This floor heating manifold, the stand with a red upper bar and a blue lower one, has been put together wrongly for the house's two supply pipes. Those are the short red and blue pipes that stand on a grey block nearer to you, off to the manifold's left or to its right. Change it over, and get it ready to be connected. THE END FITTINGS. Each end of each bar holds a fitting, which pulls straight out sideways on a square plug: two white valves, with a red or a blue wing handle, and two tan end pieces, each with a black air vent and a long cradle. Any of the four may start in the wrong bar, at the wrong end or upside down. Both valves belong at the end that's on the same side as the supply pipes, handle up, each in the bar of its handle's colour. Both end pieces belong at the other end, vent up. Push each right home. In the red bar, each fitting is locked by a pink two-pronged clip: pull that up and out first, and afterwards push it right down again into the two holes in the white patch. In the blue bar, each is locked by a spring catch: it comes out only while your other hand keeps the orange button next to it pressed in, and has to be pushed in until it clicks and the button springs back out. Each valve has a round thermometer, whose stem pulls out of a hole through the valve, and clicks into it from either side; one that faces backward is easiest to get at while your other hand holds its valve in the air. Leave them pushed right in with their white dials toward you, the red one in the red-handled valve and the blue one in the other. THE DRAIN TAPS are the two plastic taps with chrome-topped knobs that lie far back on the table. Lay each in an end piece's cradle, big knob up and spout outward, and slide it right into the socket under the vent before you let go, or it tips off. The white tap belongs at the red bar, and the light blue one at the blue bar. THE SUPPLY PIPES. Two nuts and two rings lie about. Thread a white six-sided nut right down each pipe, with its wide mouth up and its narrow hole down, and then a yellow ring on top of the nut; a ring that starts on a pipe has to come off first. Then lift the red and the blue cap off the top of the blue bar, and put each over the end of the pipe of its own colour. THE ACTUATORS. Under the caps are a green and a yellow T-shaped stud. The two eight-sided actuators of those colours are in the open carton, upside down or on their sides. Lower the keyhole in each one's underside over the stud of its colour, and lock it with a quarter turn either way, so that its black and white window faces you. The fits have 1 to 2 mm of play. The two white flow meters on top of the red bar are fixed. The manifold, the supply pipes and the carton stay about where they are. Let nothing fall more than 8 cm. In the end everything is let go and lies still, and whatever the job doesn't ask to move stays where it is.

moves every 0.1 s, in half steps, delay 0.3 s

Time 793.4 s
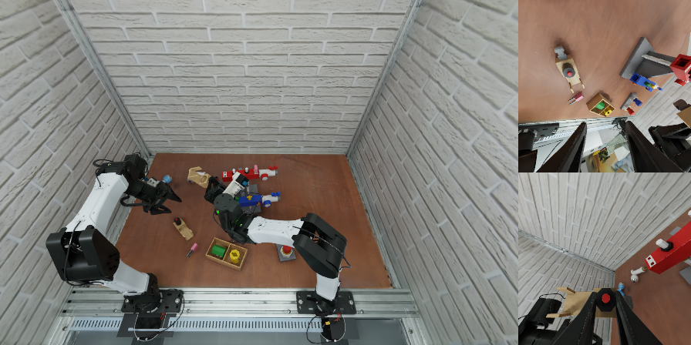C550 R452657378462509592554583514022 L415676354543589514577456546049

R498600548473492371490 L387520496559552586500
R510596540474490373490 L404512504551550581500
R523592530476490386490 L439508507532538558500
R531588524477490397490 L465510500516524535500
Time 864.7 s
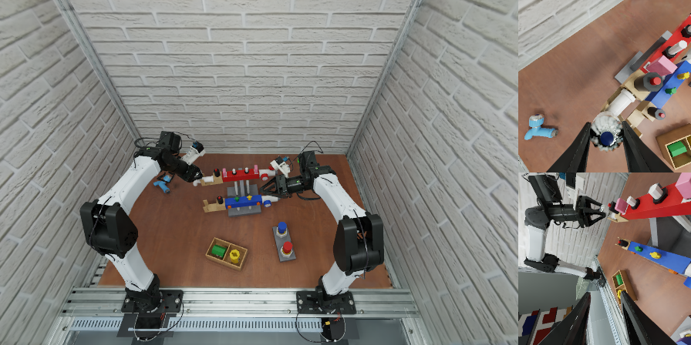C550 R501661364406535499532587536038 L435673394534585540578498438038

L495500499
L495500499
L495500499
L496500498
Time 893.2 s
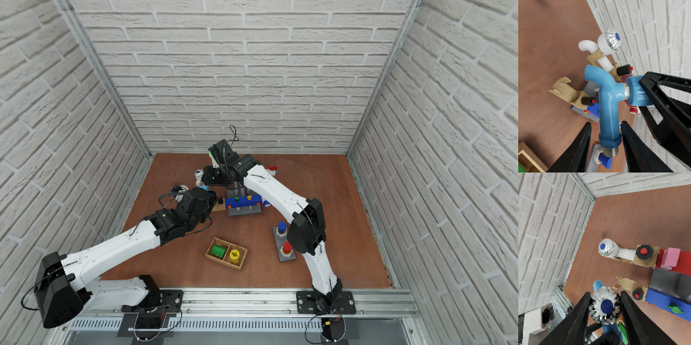C550 R448662378438571534578551536038 L453668361516555582549424542038

R499492498 L405440424490496511500
R482496494511484498490 L432452450496496505500
R467502487519468496490 L458454474502496496500
R442512481534442491490 L478476490
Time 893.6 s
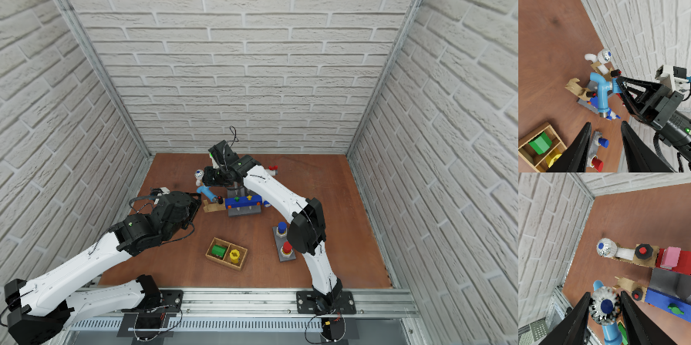C550 R448663378439571534578551536038 L442652349516555582548423541038

R417522475547422488490 L486490497
R400532469552410490490 L490500499
R398538463552408490490 L493502500
R412544467555404490490 L493502500
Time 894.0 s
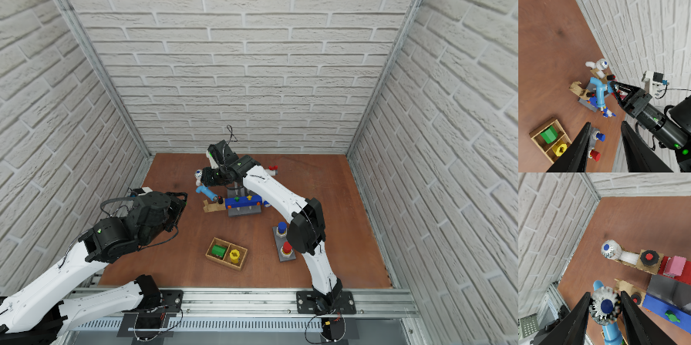C550 R445663377436569532573542554038 L437646345517553583546421540038

R421544470559402493490 L493500500
R455562476558406484490 L495502499
R484580477556414473490 L497502499
R498580480536444474490
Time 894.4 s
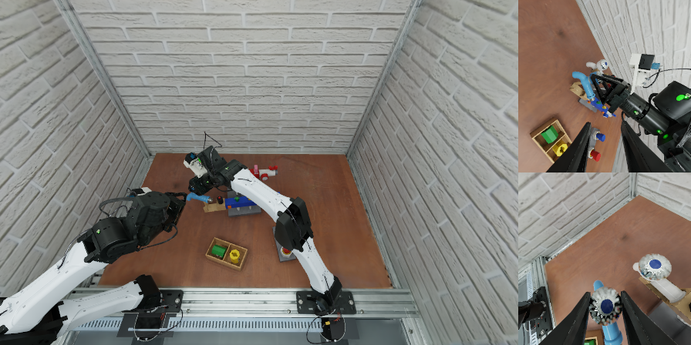C550 R432670374429567519544521587038 L437646345516553583546421541038

R502574485515470479490
R502556487503486486490
R500550488498492489490
R497536488498494492490
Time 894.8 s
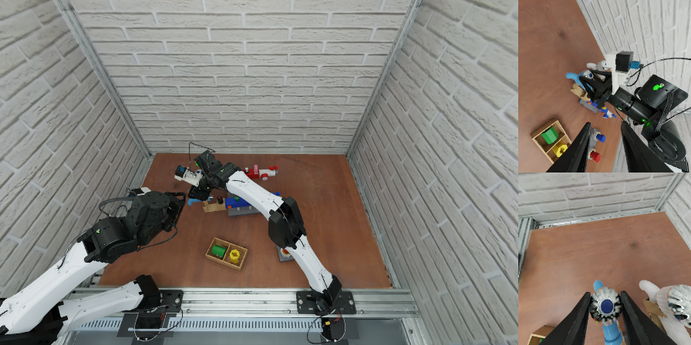C550 R430678373430570514517497599038 L437646345516553583546421541038

R494528490497494495490
R494528490497494495490
R494528490498494497490
R494526490498494497490
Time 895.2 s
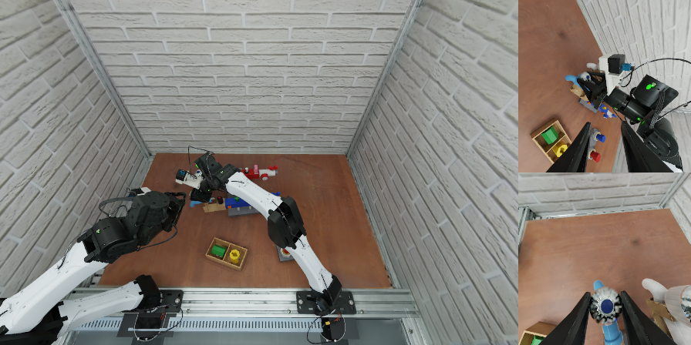C550 R431681373432572513516497599038 L437646345516553583546421541038

R497520490498496497490
R499514494
R501506497
hold
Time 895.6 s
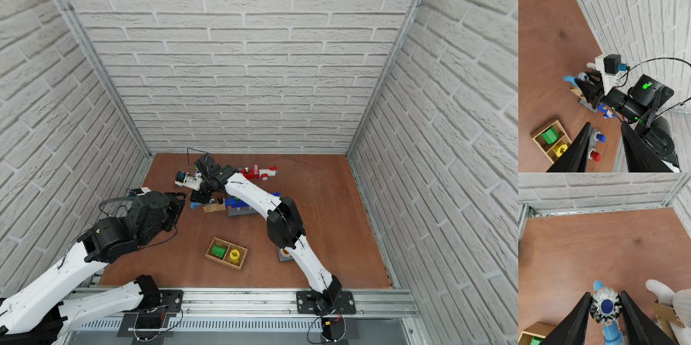C550 R430683372433573512514497599038 L437646345516553583546421541038

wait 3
R496498505509502506490
R490496511519506512490
R488494514525508515490
R482456520533510524490
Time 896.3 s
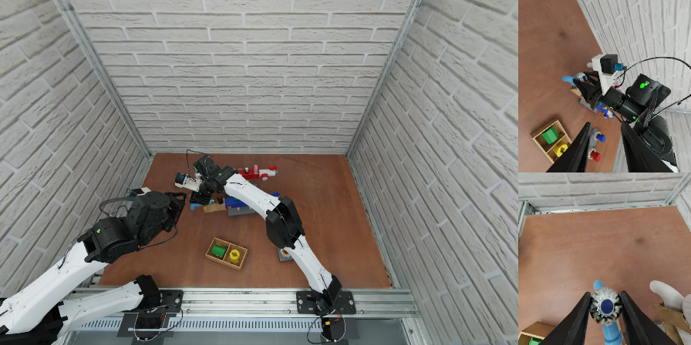C550 R430685372433574512514497599038 L437646345516553583546422541038

R488454514526508519490
R493470511517506513490
R503482510510504508490
R514494503505504504490
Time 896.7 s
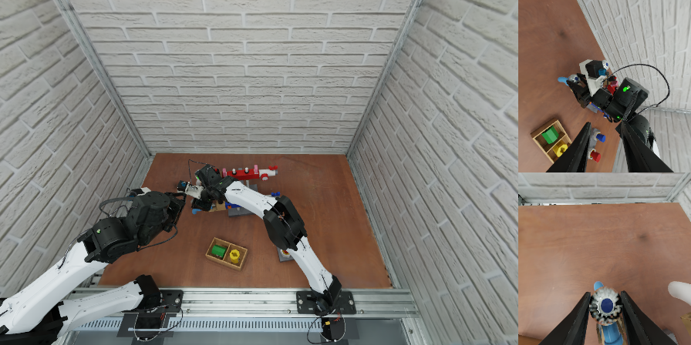C550 R429693371431571517515491599038 L437646345516553583546422541038

R526496501502504499490
R536498502500504496490
R534500498496504493490
R530500496496504493490
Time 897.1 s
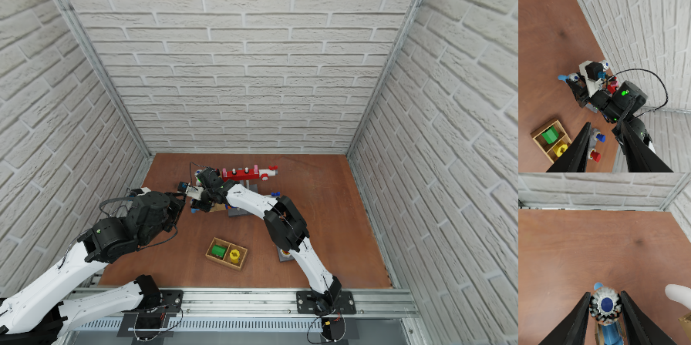C550 R428693371428567519515488598038 L437646345516553583546422541038

R527500498496504493490
R528500500495504491490
R528500500495504491490
R527500498493506492490
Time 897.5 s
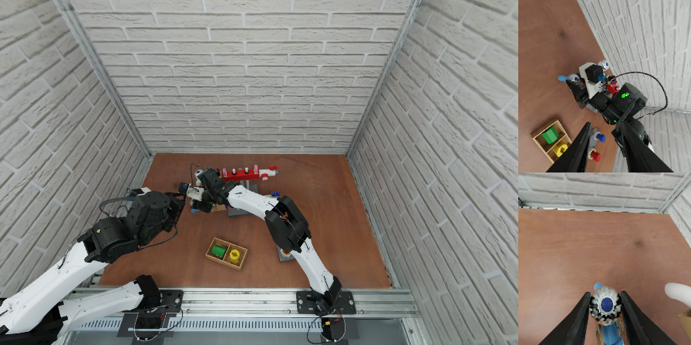C550 R429693371428567519514487598038 L437646345516553583546422541038

R525500499493506492490
R519498500497504495490
R511498503
R505498501
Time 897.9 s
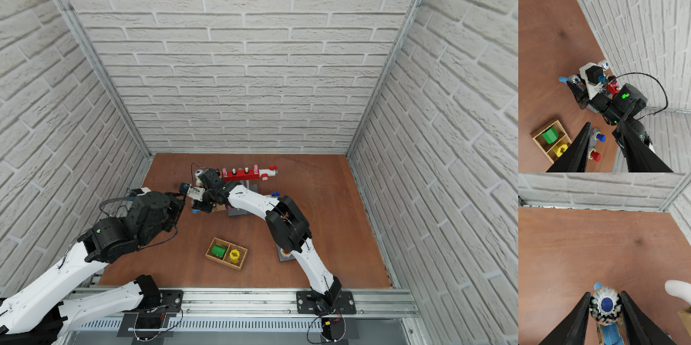C550 R431693371429568519514488598038 L437646345516553583546422541038

hold
hold
hold
hold
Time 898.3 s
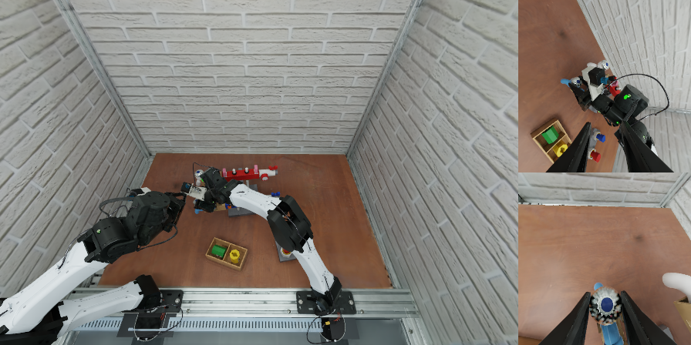C550 R432693371430569519515488598038 L437646345516553583546422541038

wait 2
R490490503503500510490
R483482506506500522490
R481482507506498522490
R481482507506498517490
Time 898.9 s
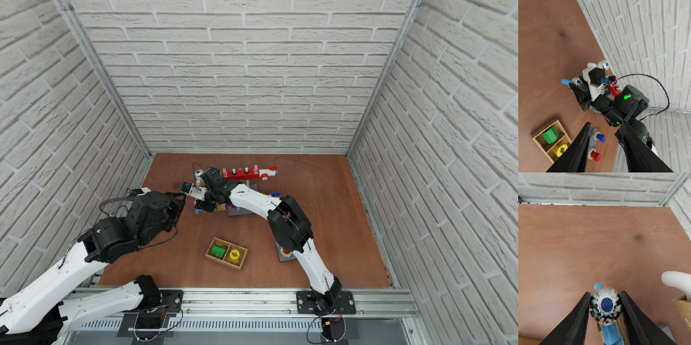C550 R433693371431569519516488598038 L437646345516553583546422541038

R484490505502496511490
R488496503501496506490
R492496502501496506490
R498496504501496506490
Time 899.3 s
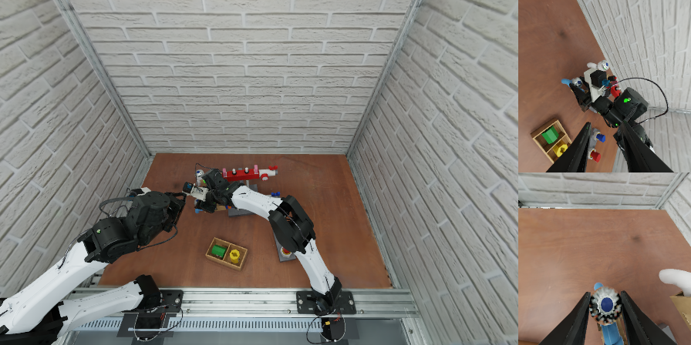C550 R433693371429567521517488598038 L437646345516553583546422541038

R497496502501496506490
R497496502501496506490
R495496503501496506490
R492496502501496506490
R492496502501496506490
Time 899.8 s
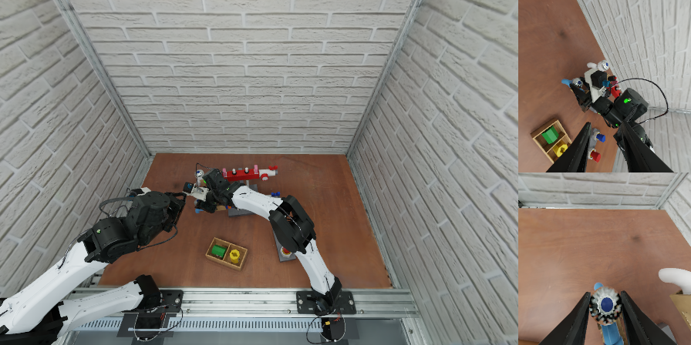C550 R433693371428567521518488598038 L437646345516553583546422541038

R492496502501496506490
R492496502501496506490
R492496502503496505490
R492496502
R494498501
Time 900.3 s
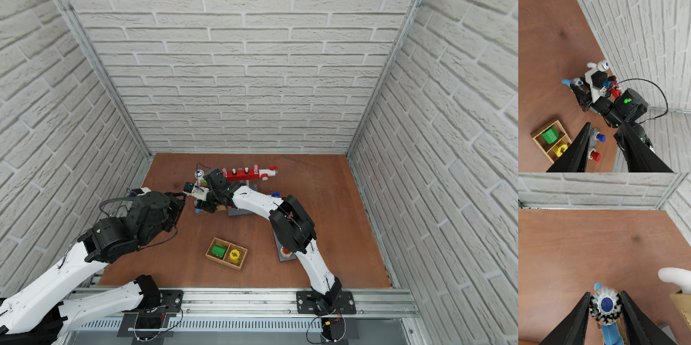C550 R433693371428566520517489598038 L437646345516553583546422541038

R494498501
R494498501
R497498502
R497498502
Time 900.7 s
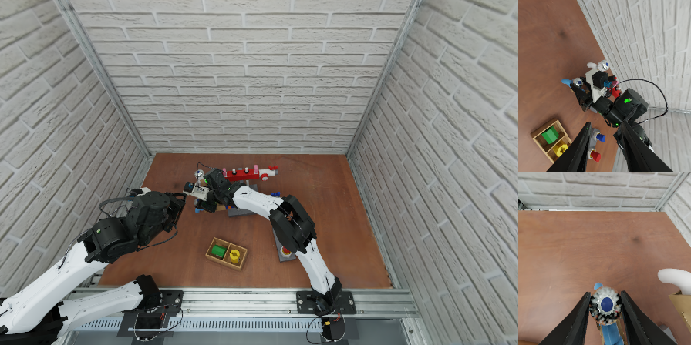C550 R433692371427565520517488598038 L437646345516553583546422541038

R497498502
R497498502
R497498502
R497498502
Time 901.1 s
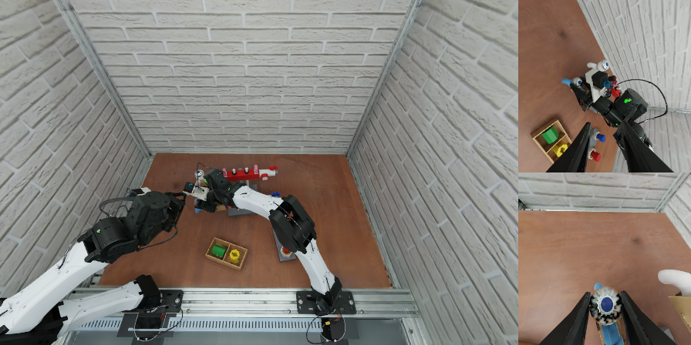C550 R433692371427565520516488598038 L437646345516553583546422541038

R497498502
R497498502
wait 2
R504496502500500504490
R510494505500500507490
R519498505499500503490
R527500502500500496490
R535502500498502489490
R540506501499504487490
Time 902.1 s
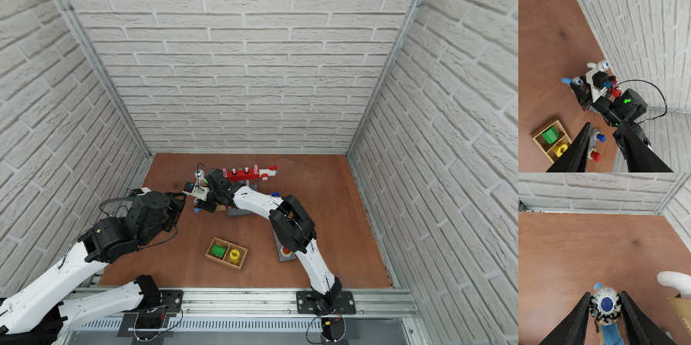C550 R433692372424562520516488598038 L437646345516553583546422541038

R540504501499504487490
R539504502497506488490
R536504502497506488490
R533504501495506489490
